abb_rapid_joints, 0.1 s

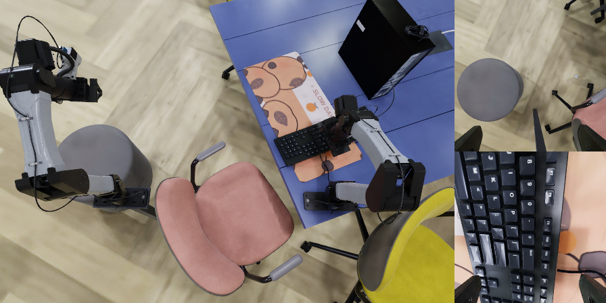R joints 3 73 45 -53 2 70, 226 -397 69, 16 -3 -99, -91 -38 -14, 92. L joints 13 76 98 -84 7 12, 271 445 303, 47 0 -88, -1 -100 0, 92. Camera -182 -13 978, 36 1 -93, 2 -100 0
T_ROB_R: MoveAbsJ [2.7,72.9,45.3,-53.3,2.3,70.2], vmax, fine, tool0;
T_ROB_R: g_MoveTo 92.2;
T_ROB_L: MoveAbsJ [13.4,76.3,97.7,-83.9,6.6,12.4], vmax, fine, tool0;
T_ROB_L: g_MoveTo 92.2;

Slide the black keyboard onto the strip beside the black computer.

T_ROB_R: MoveAbsJ [6.4,67.6,41.0,-50.1,-2.7,74.1], vmax, fine, tool0;
